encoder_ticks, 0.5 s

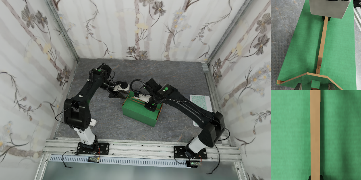R joints 46 94 85 -62 -7 -22, 240 -27 164, 11 31 -95, 93 -35 0, 6. L joints -12 100 86 -74 53 90, 292 114 188, -16 -77 -62, -98 21 -1, 32. Camera -122 33 974, 50 2 -86, 4 -100 0
2569,3119,3011,1343,1966,1796,6,1913,3190,3031,1208,2648,3071,32

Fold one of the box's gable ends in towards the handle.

2569,3119,3011,1343,1966,1796,0,1898,3188,3007,1243,2651,3042,32
